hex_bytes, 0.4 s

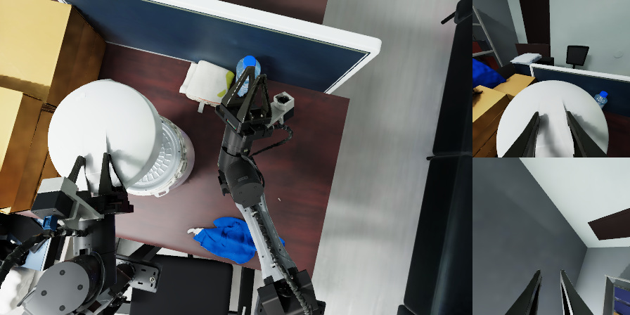R 34 412 151, 20 -66 72, -52 55 65, 29. L -228 431 16, -12 15 98, 99 1 12, 39. Camera 836, 1 100 5, 100 -1 0

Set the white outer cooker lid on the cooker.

8467FE82E80B81F7D0AEB37C8767208938A185CFFF
